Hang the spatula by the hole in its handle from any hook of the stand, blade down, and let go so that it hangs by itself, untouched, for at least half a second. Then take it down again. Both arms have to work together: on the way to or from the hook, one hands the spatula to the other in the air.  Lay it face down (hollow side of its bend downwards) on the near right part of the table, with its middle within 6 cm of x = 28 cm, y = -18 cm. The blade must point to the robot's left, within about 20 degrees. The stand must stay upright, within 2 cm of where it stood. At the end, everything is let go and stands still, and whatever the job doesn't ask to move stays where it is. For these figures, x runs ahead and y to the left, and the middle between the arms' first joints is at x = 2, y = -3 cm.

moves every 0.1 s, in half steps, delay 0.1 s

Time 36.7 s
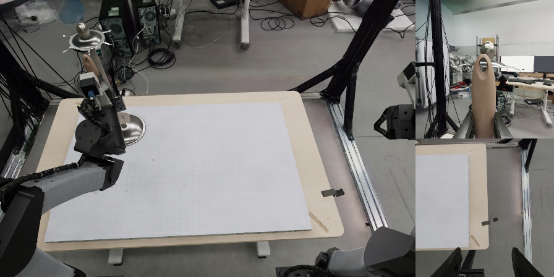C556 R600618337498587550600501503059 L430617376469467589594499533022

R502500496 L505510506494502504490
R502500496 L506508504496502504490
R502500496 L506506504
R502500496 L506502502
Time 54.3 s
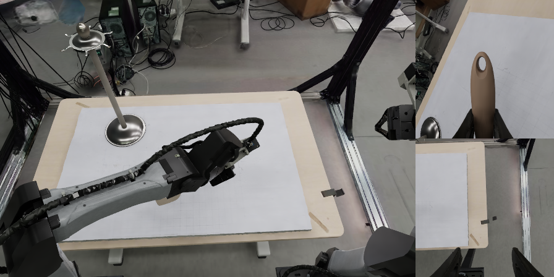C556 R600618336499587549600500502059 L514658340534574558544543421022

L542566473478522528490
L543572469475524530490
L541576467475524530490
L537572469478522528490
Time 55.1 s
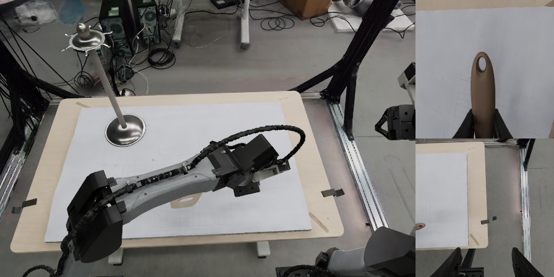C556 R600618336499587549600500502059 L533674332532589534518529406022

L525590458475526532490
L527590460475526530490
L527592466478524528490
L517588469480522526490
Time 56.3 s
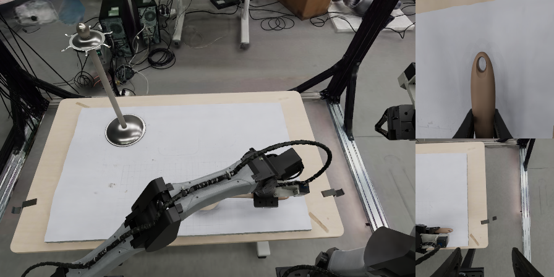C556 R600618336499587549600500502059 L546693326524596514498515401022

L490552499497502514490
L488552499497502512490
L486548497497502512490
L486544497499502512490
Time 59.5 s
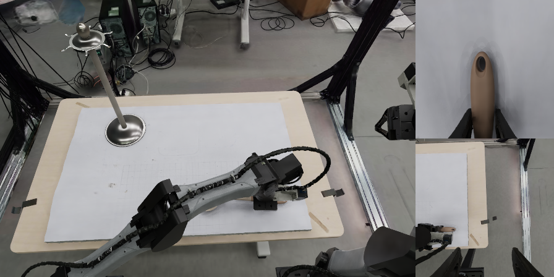C556 R600618336499587549600500502059 L546700326520597513496514401054

L492506499
L492506499
L492506499
L492506499
L492508499
L482476495
L473444488
L457420480
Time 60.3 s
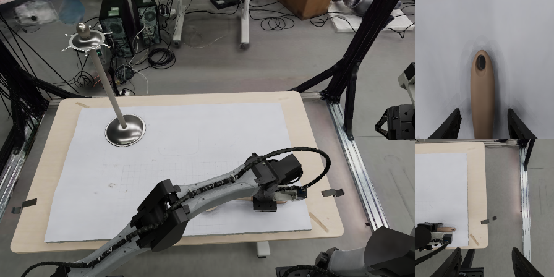C556 R600618336499587549600500502059 L544700326519597513496514401055

L448392476
L448370474
L450362476505500490500
L448368474505500490500
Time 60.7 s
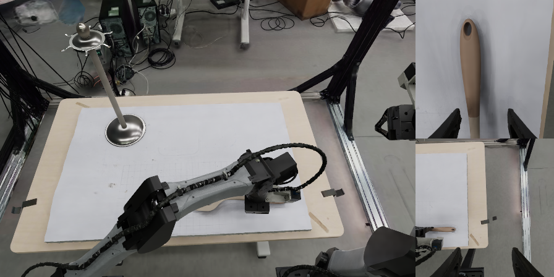C556 R600618336499587549600500502059 L536689321516598511495512401055

L444382471502500494500
L459418481
L475446488
L487468493
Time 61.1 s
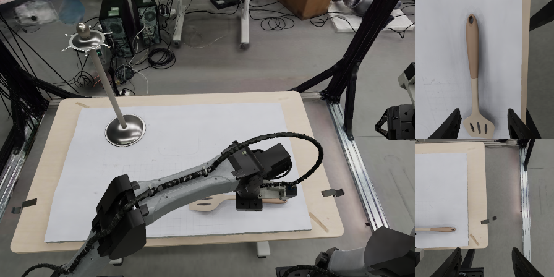C556 R600618336499587549600500502059 L530677319518598512495513401055

L490478495
L492474495
L494472498
L494472498
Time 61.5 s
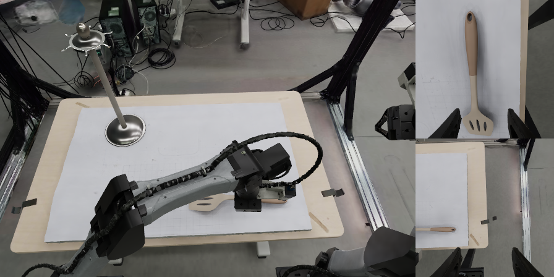C556 R600618336499587549600500502059 L529677318517598511495512401055

L496472498
L496472498
L496472498
L496472498
L496472498
L496472498
L496472498
L498474498
L498480500
L498484500
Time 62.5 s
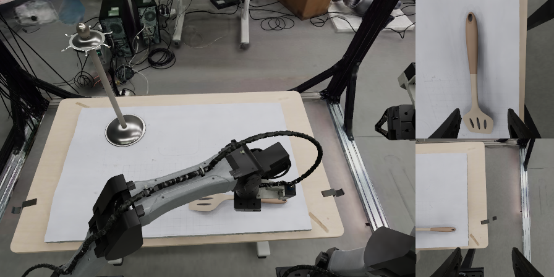C556 R600618336499587549600500502059 L529676318518598512495513401055

L498484500
L498484500
L498484500
L498484500
L498484498
L498484500
L500482500
L500482500
L500480500
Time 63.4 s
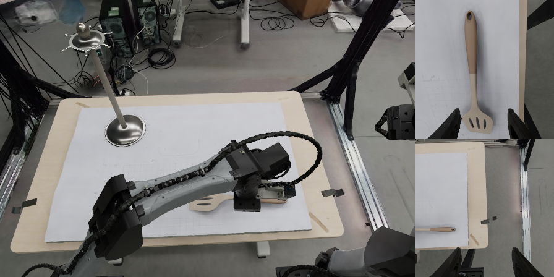C556 R600618336499587549600500502059 L529676318517598511495512401055

L500482500
L500480500
L500480500
L500482500
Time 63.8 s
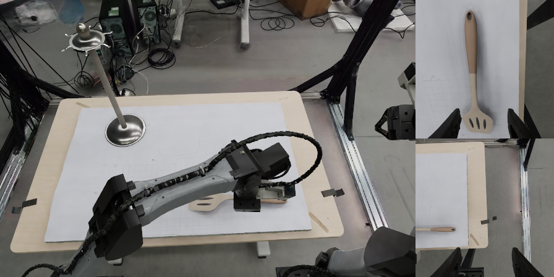C556 R600618336499587549600500502059 L529676318517598511495512401055

L500482500
L500480500
L500482500
L500482500
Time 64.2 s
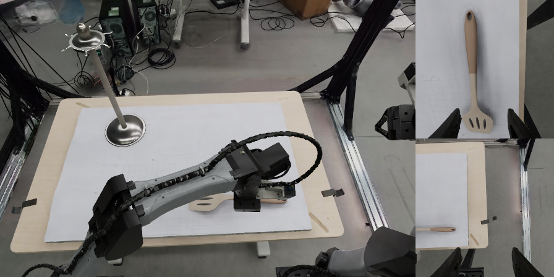C556 R600618336499587549600500502059 L529676318517598511495512401055

L500480500
L500482500
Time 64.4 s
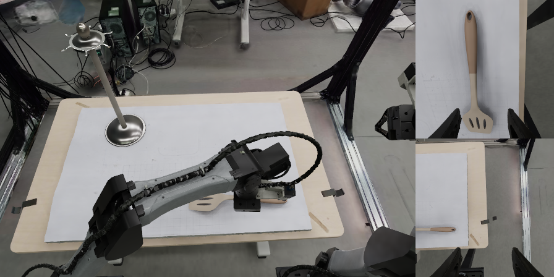C556 R600618336499587549600500502059 L529676318517598511495512401055

done
